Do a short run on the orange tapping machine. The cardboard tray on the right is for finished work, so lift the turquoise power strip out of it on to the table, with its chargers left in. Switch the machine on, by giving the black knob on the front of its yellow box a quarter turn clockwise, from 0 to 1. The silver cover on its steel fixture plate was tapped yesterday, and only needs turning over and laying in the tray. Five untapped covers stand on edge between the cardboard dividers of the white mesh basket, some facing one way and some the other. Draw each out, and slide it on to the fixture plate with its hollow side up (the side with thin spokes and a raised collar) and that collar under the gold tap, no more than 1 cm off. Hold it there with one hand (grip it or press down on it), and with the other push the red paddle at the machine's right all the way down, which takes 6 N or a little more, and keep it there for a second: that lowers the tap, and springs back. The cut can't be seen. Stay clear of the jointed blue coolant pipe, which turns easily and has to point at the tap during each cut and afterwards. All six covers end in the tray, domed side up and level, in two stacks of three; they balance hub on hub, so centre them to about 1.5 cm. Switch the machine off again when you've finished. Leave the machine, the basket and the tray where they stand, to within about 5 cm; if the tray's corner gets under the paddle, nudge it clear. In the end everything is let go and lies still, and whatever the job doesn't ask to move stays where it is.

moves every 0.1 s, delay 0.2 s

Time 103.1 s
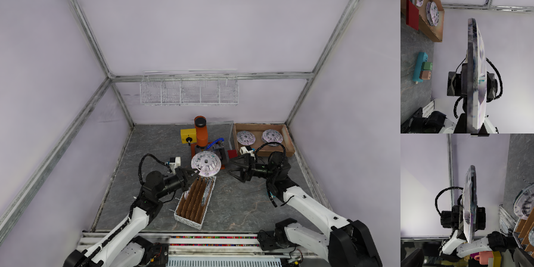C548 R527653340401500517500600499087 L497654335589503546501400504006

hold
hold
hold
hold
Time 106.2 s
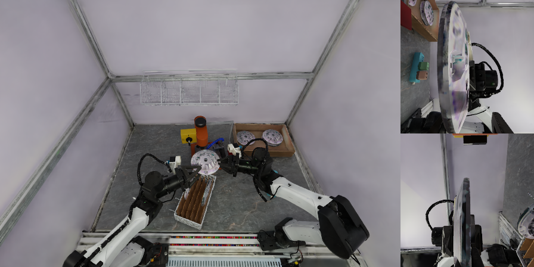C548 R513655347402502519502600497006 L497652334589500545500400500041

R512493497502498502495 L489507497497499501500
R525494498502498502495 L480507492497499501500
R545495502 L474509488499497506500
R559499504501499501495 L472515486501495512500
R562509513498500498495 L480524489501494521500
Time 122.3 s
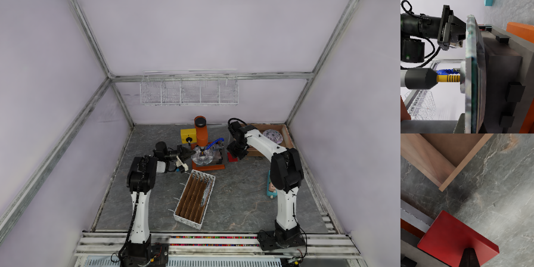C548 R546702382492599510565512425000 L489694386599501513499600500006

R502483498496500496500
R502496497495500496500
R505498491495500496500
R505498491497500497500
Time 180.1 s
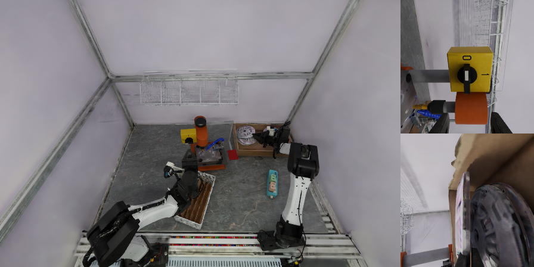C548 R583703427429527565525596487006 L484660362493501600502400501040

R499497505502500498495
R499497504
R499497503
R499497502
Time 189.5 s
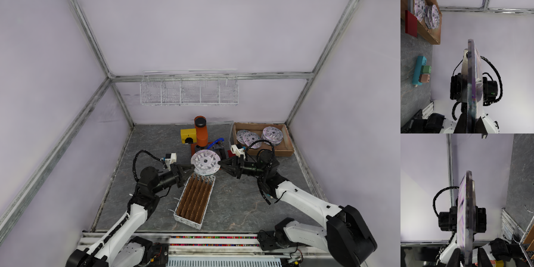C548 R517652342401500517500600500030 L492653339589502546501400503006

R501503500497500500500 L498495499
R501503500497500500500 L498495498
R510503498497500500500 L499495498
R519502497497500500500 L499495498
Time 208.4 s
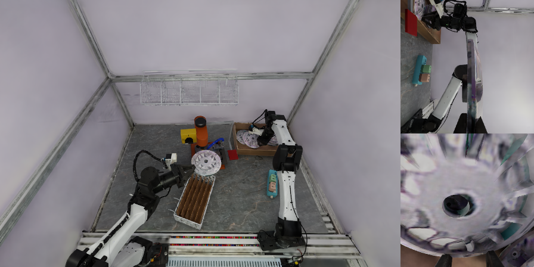C548 R596715417492599513565496576033 L492653339589502546500400503006

R487506496499499507500
R486506497500498508500
R486506497500498507500
R486506497499498506500
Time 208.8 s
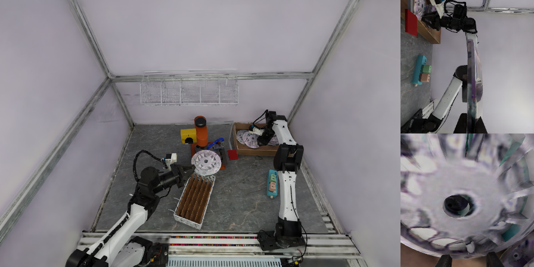C548 R596715417489598514565497576033 L492653339589502546500400503006

R486505497498498504500
R487506496498498503500
R488506496498498503500
R489506495497498502500
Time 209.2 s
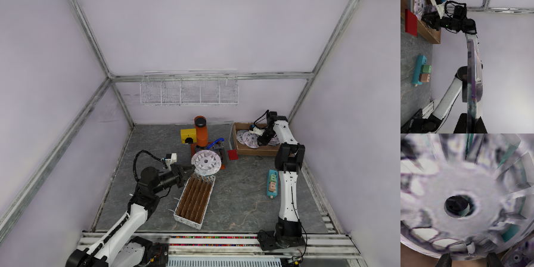C548 R596715417486598516566497575033 L492653339589502546500400503006

R489506495497498502500
R489506495497498502500
R490505496497498502500
R490505496497498502500
R490505496498498502500
R496506497
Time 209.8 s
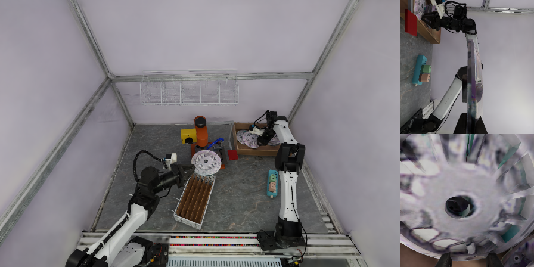C548 R594715417485598516565498576033 L492653339589502546500400503006

R502506496
R503507496
R503507496
R503506496
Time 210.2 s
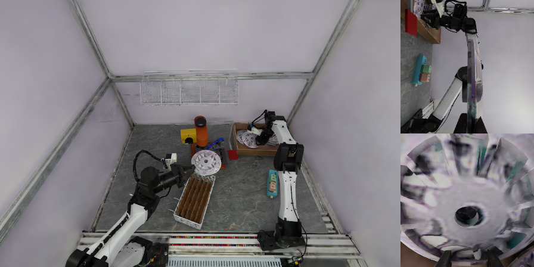C548 R592715418484597516564498577033 L492653339589502546500400503006

R503506496
R503506496
R503506496
R503506496
R503506496
R503499497498501501500
R503493497499501502500
R504489496500501504495
R508486495502502504495
R513486494503502503500
R517487491504502503500
R520487491504502502500
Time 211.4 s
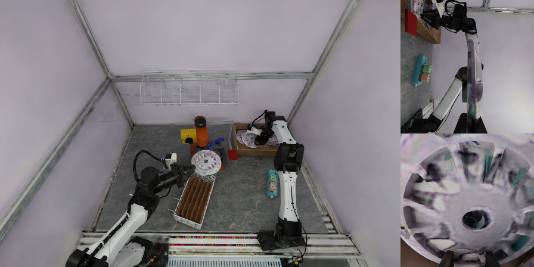C548 R590715417478596517564502577029 L492653339589502546500400503006

R523487490505503502500
R521486494504503500500
R520486496503503498500
R519485499503502496500
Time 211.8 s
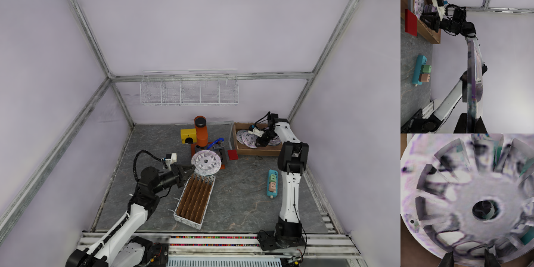C548 R590715414471594519563504577029 L492653339589502546500400503006

R520486499502502495500
R519486499502502495500
R519486500502503495500
R519486500502503495500
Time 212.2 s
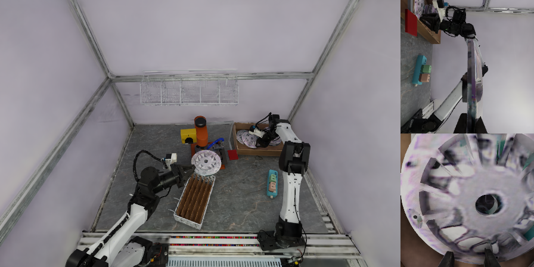C548 R591715414470594519563504577029 L492653339589502546500400503006

R516486501503502495500
R510486502503501496500
R503487503503500497500
R500493502
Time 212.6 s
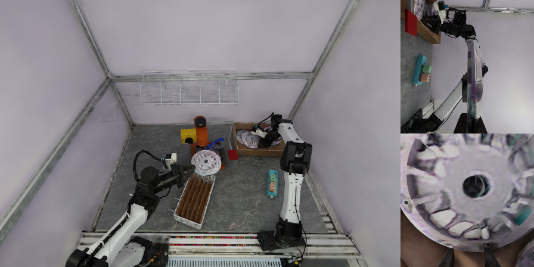C548 R595713413474594520565502576029 L492653339589502546500400503006

R499498502
hold
R499501502
hold
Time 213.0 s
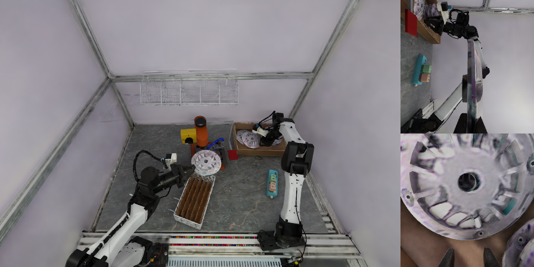C548 R596711413475595521565500576029 L492653339589502546500400503006

hold
hold
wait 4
R500502500
R499503500
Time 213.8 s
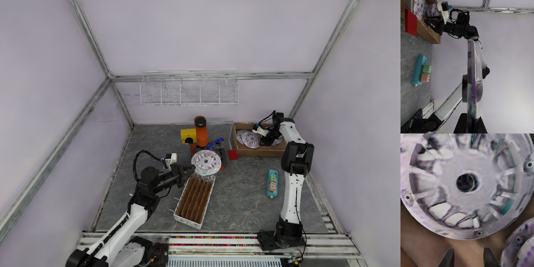C548 R596711414475594522565499576029 L492653339589502546500400503006

R499503500
R499506499
R499510499
R499514498
R499518496
R499517496
R499514497
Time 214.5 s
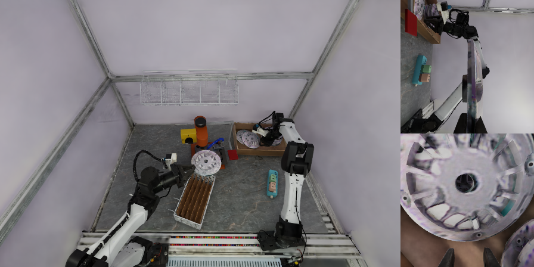C548 R596712414476594522565499576029 L492653339589502546500400503006

R499512498
R499512498
R499510497
R499508497
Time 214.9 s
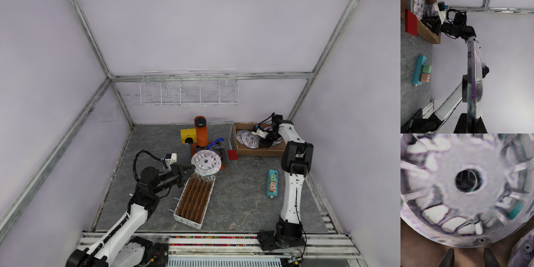C548 R596715414476594522565499576029 L492653339589502546500400503006

R499508496
R499508496
R499508496
R499506496
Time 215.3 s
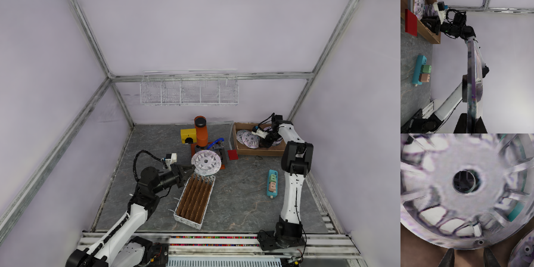C548 R596716414476594522565499576029 L492653339589502546500400503006

R499504498
R499503498
R499503498
R499503498
R499503498
R499503498
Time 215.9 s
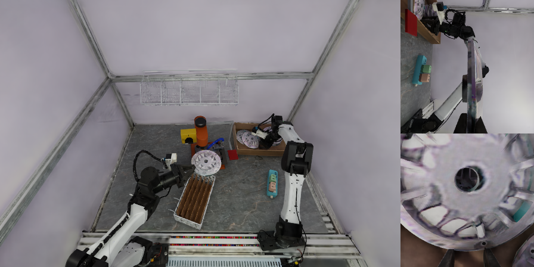C548 R596716413475594522565499576029 L492653339589502546500400503006

R499503498
R499503498
R499503498
R499503498
R499503498
R499503499
R500503499
R500503499
R500503499
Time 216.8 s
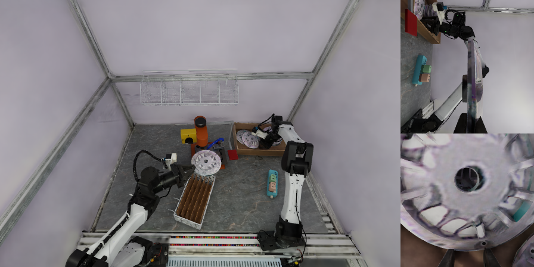C548 R596716413475594522565499576029 L492653339589502546500400503006

R500502499
R500502499
R500502499
R500502500
R500502500
R499503500
R499504500
R499504501
R498505501500500501500
R497505502
R496505502500500502500
R495506502
R493506503501500503500
R492506504501500503500
R491506505501500503500
R490506506501500503500
R489506507502500503500
R489506508502500504500
R487506509502500504500
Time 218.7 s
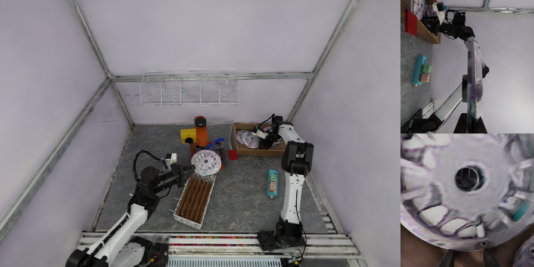C548 R596716413475594523566500575029 L492653339589502546500400503006

R488506508502499504500
R488506508502499504500
R488506508502499503500
R488506508502499503500
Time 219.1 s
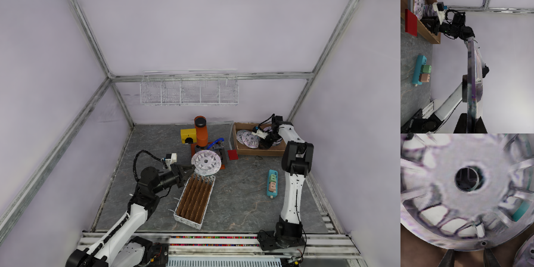C548 R596716414474594523566500575029 L492653339589502546500400503006

R489506507502499503500
R489506507502499503500
R490506507502499503500
R491506505
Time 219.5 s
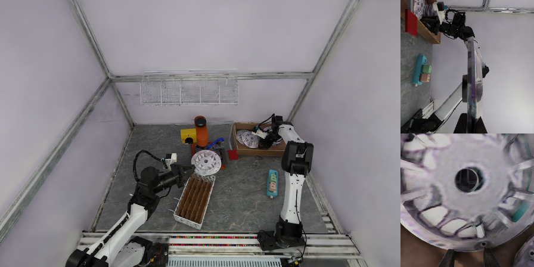C548 R595716414473593524566500575029 L492653339589502546500400503006

R492506504
R493506503
R494506502
R494506501
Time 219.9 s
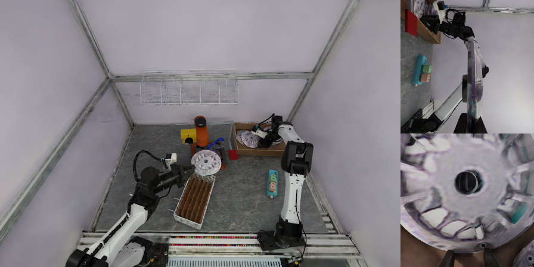C548 R595716415472593525566500575029 L492653339589502546500400503006

R494507501
R495507501
R495507501
R495506501
R495506501
R495506501
R495506501
R495507501
R495506501
R494507502
R493507503
R492507503
R491507504500499501500
R490507505501499502500
R489507506
R488506507
R488505507501498502500
R487503508502498502500
R487502508502498502500
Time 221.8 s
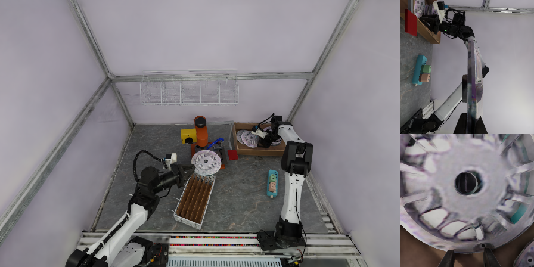C548 R594716416472592526567500574029 L492653339589502546500400503006

R487501507501498502500
R487500507501498502500
R487498507501498502500
R489496505
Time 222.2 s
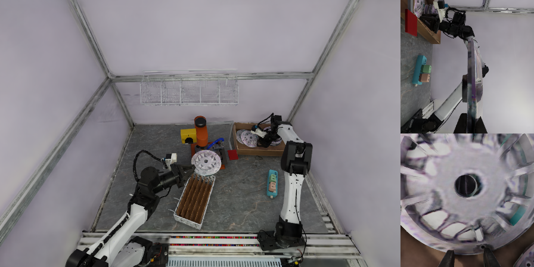C548 R593716417471592526567500575029 L492653339589502546500400503006

R490494504501499502500
R490492504501499503500
R491490503501499503500
R490488504501499503500
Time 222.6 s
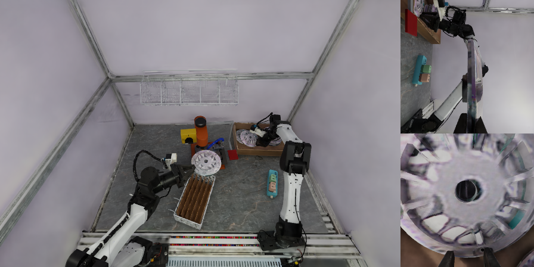C548 R592716418471592527566500575029 L492653339589502546500400503006

R490485504502499503500
R491483504502499503500
R492482503502499503500
R495480503
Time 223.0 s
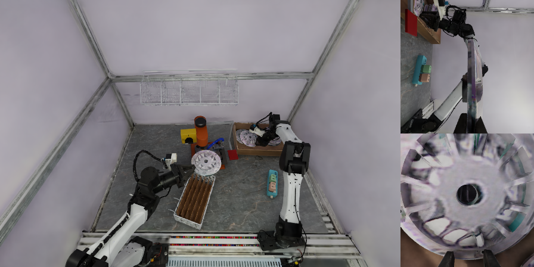C548 R591715418469591527566500575029 L492653339589502546500400503006

R499478502
R501477502
R503475502
R505473502502501501500
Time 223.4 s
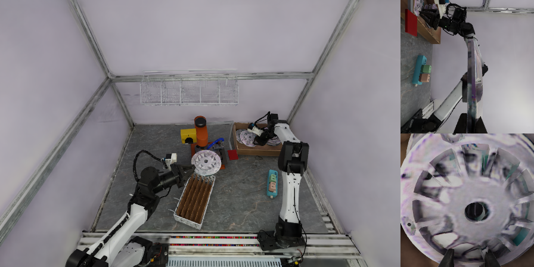C548 R587714419467590527564501576029 L492653339589502546500400503006

R507474502503502500500
R509475502503502500500
R510476502503502499500
R510476501503502499500
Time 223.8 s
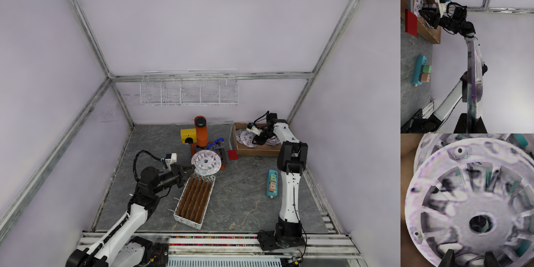C548 R586714420465590526564502577029 L492653339589502546500400503006

R510476502503502499500
R510476502503502499500
R510477502503502499500
R508480502503502499500
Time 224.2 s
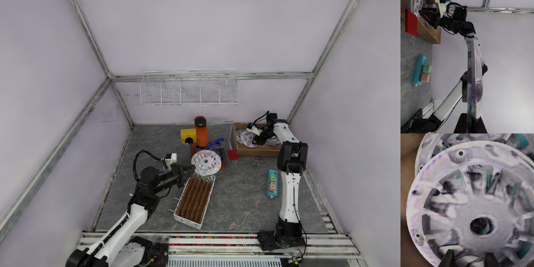C548 R585713419465590526564503577029 L492653339589502546500400503006

R507484501502502499500
R506485501503501499500
R503485502503501499500
R502488503503500499500
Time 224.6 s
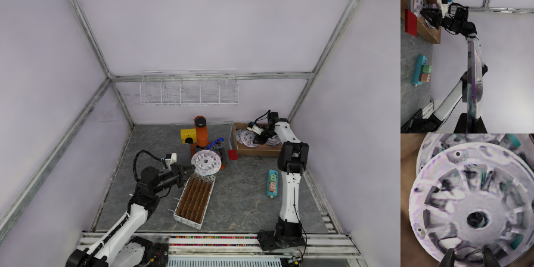C548 R587711419465590526565503576029 L492653339589502546500400503006

R501495502
R500502501
R500505499
R500505499
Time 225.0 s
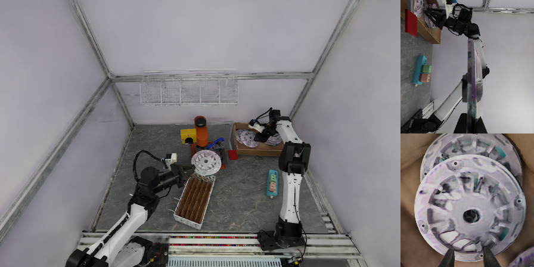C548 R587707420466589529565500576029 L492653339589502546500400503006

R500505499
R500505499
R500505499
R500505499
R500505499
R500504499
R500504499
R500503500
R500503500
